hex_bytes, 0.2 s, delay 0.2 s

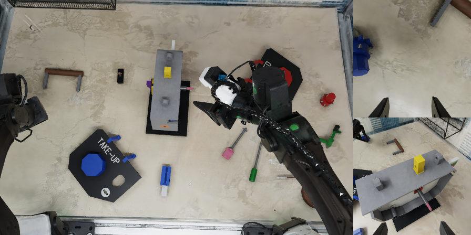R 74 749 294, -72 52 47, 53 -3 85, 57. L -396 914 298, -12 93 35, 88 -6 47, 43. Camera 1002, 1 95 30, 100 -1 0

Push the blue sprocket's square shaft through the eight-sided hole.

80080080080080080062181879482785983B7688C4
